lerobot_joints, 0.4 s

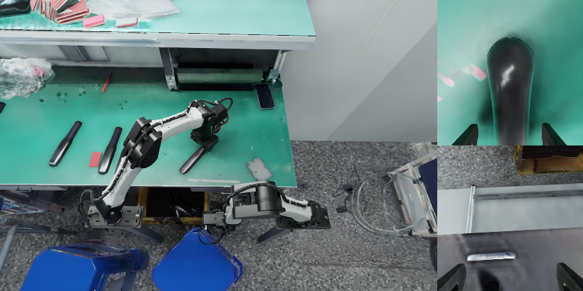R joints 92 134 49 -1 39 -90, 94 -60 -135, 62 8 -78, -4 100 7, 82. L joints -48 137 114 -69 0 -9, 306 27 18, -2 2 -100, -63 -78 0, 58. Camera -168 -17 951, 45 -2 -89, 0 -100 2
{"right_j1.pos": 91.8, "right_j2.pos": 134.1, "right_j3.pos": 49.5, "right_j4.pos": -1.0, "right_j5.pos": 38.6, "right_j6.pos": -90.1, "right_grip.pos": 87, "left_j1.pos": -47.7, "left_j2.pos": 136.5, "left_j3.pos": 114.0, "left_j4.pos": -68.8, "left_j5.pos": 0.1, "left_j6.pos": -9.1, "left_grip.pos": 62}

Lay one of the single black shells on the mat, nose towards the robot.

{"right_j1.pos": 92.9, "right_j2.pos": 119.7, "right_j3.pos": 47.1, "right_j4.pos": -25.1, "right_j5.pos": 41.4, "right_j6.pos": -77.2, "right_grip.pos": 81, "left_j1.pos": -47.6, "left_j2.pos": 136.8, "left_j3.pos": 113.1, "left_j4.pos": -65.5, "left_j5.pos": 0.0, "left_j6.pos": -9.1, "left_grip.pos": 62}
